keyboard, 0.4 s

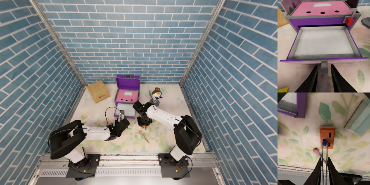R 48 726 276, -1 100 0, 97 1 23, 17. L -121 765 342, 8 57 81, 100 -1 -9, 31. Camera 801, 1 77 64, 100 -1 0

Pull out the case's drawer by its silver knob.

R> f4 x2
